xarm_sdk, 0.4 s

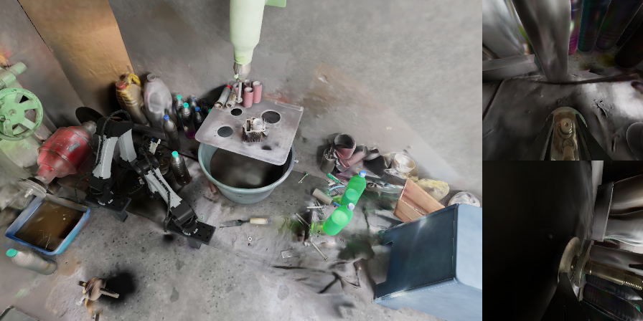R 296 168 25, 73 46 -50, 49 17 86, 0. L 388 181 117, 80 -9 -59, -14 -99 -4, 29. Camera -377 -610 1354, 56 21 -80, 34 -94 -1
right.set_servo_cartesian([295.5, 168.5, 25.2, 120.4, -5.7, 118.5])
right.set_gripper_position(0)
left.set_servo_cartesian([387.6, 181.3, 116.9, -175.8, -53.7, -11.5])
left.set_gripper_position(269)

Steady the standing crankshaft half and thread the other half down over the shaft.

right.set_servo_cartesian([290.0, 154.2, 6.7, 124.3, -3.8, 117.8])
left.set_servo_cartesian([350.8, 185.1, 139.0, -176.3, -49.1, -11.2])
left.set_gripper_position(279)
